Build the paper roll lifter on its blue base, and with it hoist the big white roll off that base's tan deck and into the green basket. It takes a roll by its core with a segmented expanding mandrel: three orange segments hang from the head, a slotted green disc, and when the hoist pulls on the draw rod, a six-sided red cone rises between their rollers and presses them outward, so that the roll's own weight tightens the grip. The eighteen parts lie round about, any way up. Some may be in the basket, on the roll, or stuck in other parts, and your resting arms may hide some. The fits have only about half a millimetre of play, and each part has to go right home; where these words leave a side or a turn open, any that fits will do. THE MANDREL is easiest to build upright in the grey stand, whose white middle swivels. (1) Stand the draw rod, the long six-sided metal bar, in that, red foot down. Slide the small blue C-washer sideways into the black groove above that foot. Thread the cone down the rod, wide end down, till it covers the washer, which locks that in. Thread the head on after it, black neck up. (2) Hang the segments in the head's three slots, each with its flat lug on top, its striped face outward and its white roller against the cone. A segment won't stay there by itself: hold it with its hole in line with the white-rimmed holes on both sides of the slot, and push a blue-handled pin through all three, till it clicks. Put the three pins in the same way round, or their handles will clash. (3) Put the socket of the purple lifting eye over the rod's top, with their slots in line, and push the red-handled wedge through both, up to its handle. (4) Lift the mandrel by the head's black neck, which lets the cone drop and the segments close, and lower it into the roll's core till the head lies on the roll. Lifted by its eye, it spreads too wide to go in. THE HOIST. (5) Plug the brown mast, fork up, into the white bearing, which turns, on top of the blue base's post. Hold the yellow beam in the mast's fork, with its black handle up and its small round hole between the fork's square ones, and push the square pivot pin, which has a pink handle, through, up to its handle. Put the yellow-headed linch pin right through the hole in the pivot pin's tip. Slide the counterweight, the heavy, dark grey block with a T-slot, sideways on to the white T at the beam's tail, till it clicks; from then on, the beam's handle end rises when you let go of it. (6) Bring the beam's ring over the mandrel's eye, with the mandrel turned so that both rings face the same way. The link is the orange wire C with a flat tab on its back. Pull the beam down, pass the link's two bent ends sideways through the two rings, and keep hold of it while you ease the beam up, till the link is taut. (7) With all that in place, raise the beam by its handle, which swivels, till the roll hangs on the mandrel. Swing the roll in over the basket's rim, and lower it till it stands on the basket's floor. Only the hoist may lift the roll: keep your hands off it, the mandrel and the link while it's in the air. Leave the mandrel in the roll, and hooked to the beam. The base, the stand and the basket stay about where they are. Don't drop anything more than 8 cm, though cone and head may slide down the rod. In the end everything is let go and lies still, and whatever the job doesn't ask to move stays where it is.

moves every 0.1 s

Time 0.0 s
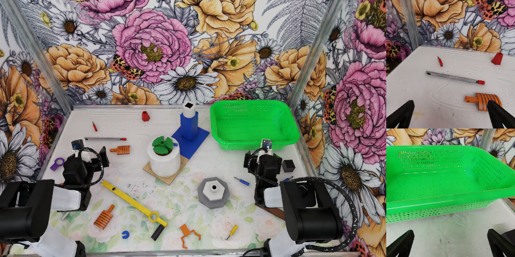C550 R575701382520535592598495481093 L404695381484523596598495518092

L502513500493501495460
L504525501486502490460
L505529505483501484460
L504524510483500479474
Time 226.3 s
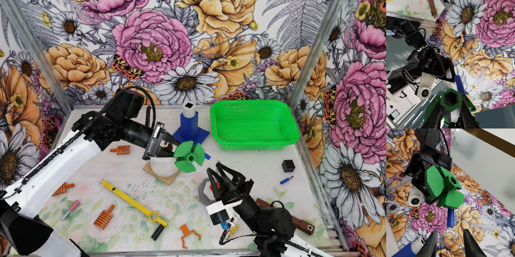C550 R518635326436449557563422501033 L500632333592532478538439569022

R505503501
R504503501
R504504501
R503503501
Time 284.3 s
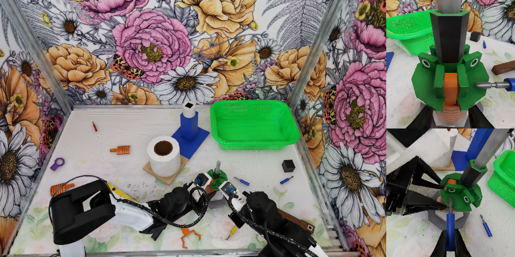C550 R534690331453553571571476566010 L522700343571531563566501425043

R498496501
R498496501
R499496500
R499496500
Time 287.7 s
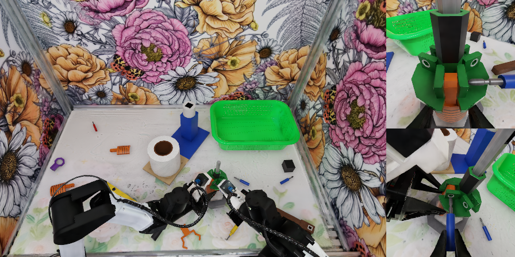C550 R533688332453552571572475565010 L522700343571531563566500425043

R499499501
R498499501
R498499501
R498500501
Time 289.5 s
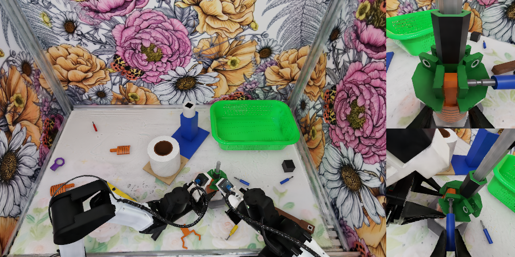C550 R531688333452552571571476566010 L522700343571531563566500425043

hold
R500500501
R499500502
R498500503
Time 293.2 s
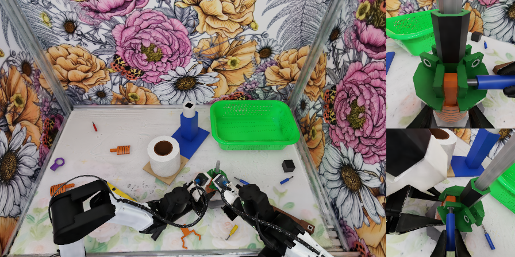C550 R529689336453552571572476565010 L521700343570531564567501426043

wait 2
R498499500
R497499501
R497498503501499500490
R497498504
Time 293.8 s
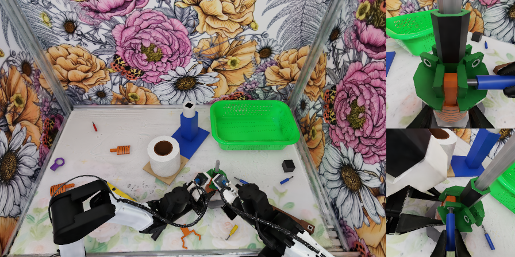C550 R529688336453552571572476565010 L521700344570531564567500426043

R496497504
R495497505
R496497504
R496497504
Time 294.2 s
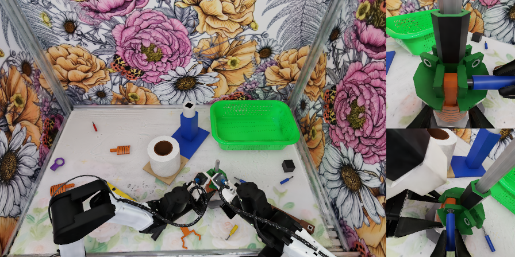C550 R528688337453553571572476565010 L521700344570531564567500426043

R498497502
R499497501
R499497501
R499497501
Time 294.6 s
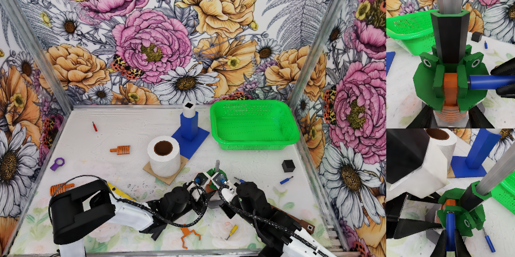C550 R528688337453553571572476565010 L521700343570531564567501426043

R499497501
R499497501
R499497501
R499497501
R499497501
R499498501
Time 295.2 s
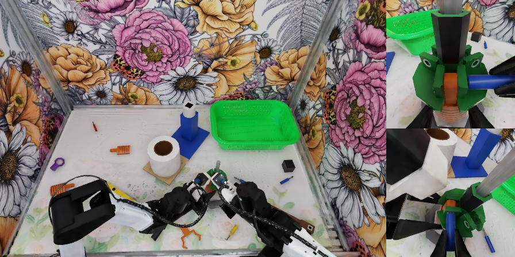C550 R528688337453553571572476565010 L521700343570531564567501426043

R499497501
R499497501
R499498500
R499498500
R499498501
R499498501
R499498501
R499498501
R500498501
R500498501
R499498501
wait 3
R500499501
R500500501
R499501501
hold
hold
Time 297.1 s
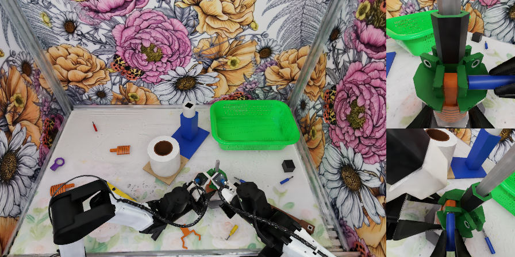C550 R528688338453552571572476565010 L521700344570531564567501426043

hold
hold
R500501500
R501502500
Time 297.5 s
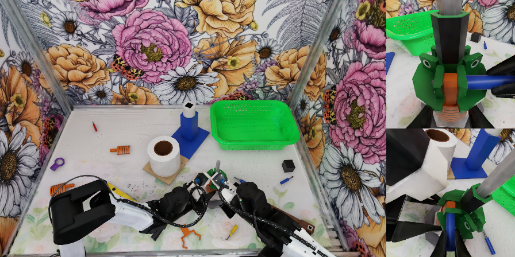C550 R527688338453551571572476565010 L521700343571531564567500426043

R500502499
R499502499499499500490
R498499499
R499496501500500501490
R499496501
R500495502501501501490
R500496502501501500490
R502498502
R502501502499502499490
R502504501499501498490
R502506499498501498490
R502508498497500497490
R501508497497500498490
R501508497497499498490
R499506497497499499490
R499504498
R500503499499500499490
R501502501
R501502501
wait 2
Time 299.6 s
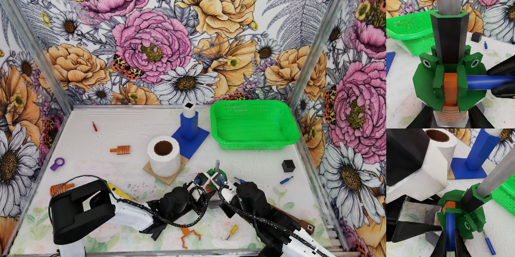C550 R527688338452551571572476565010 L521700344570531564567500426043

hold
hold
R501501499499500499523 L500500500500500500523
R501500497500500500523 L499500501500500500523
R502501497500500500518 L499500501501500500521
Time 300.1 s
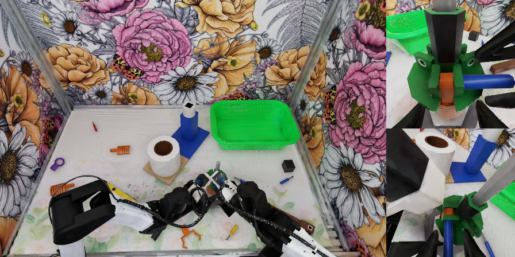C550 R526686339451548573573476565031 L522701342572532561565500424064

R504507495497500498500 L496498505
R506512494495501496500 L495498507502496500500
R506515493494500495500 L495498508502496500500
R506516493494500495500 L494498508502496500500
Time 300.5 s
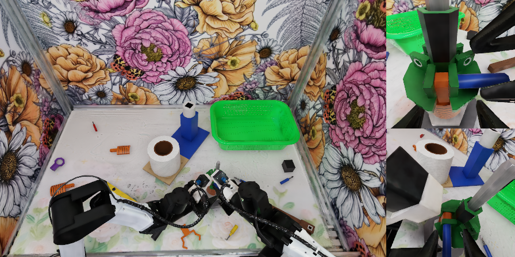C550 R526684339450545574573476564032 L522701342573532561564500423065

R507516493494501495500 L495498507501496500500
R506516493494500495500 L495498507501496499500
R506516494494500495500 L496498506501497499500
R505515494494500495500 L497498505
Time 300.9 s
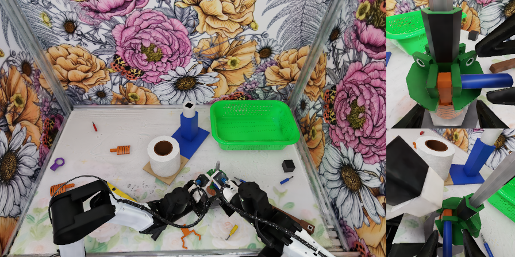C550 R527686338451547573573476564032 L522701342572532562565501424065

R504512495496500496500 L498498503
R503508497497500497500 L498498502
R502504499 L499499502
L499499501
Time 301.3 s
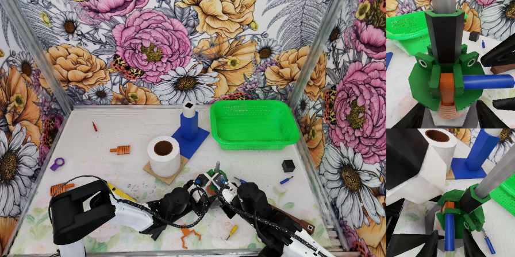C550 R528688337452551571572476565032 L522700342572531562566501425065

hold
hold
hold
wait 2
R503496494499500499500 L498500502500498500500
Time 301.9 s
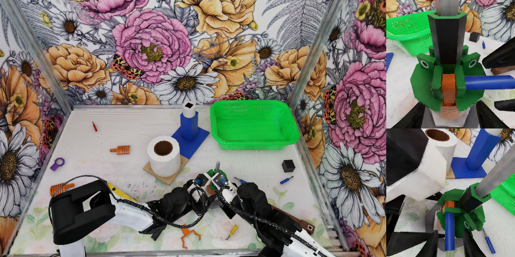C550 R528688337452552571572476565032 L522700343571531563566501425065

R507493488498500498500 L497500504501497501500
R510490485 L497499504501497501500
R510487486 L498499503
R511488487499502499518
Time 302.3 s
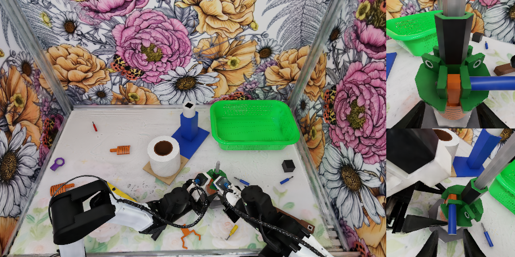C550 R530687333452553570570476567032 L521700344570531565567502426065

R512492487498503498518
R512490487498503498509
R512486488498502498500
R508483489496501498500
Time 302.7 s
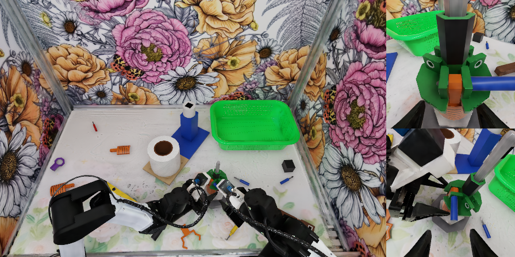C550 R532684329452555568569476568049 L521700344570531565568502427065

R505481488494499498500
R505479490492500497500
R506479492489501495500
R504477495486502492500
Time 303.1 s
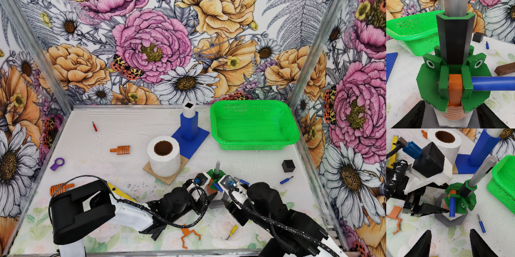C550 R533675327453561564568478570049 L521700344569531565568502427065

R502474496483501490500
R499471502482502489500
R496470505481503490500
R497479503484503492500
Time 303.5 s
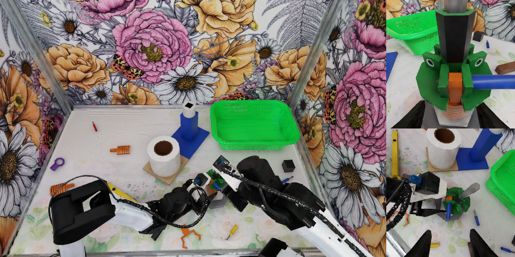C550 R530663330461574555567481572049 L521700344569531565568502427065

R495481506484503492500 L501497500
R494482509483503491500 L500496501500499499500
R495480510485503493500 L500496501
R491486515484504493500 L498496495500500499500
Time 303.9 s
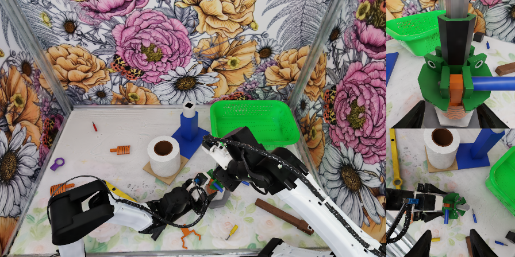C550 R526656336468582547567485572049 L520700344569531565568502427065

R491494516481504491500 L497496490
R492492512484504493500 L496498488500501499500
R491497516486504494500 L493502487
R493502517486505494500 L492506485
